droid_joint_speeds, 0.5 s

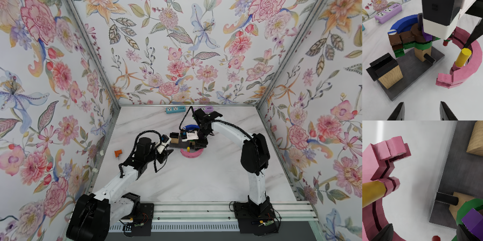R joints 34 119 104 -67 -17 -61, 331 -20 107, -5 32 -95, 99 12 -1, 66. L joints -18 63 29 2 29 16, 282 129 143, 56 -68 -47, -77 -64 1, 36. Camera -128 70 892, 63 -1 -77, -1 -100 0

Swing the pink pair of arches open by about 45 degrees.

[0.01, 0.00, 0.01, -0.03, 0.00, 0.01, 0.24, 0.00, 0.00, 0.00, 0.00, 0.00, 0.00, 0.62]
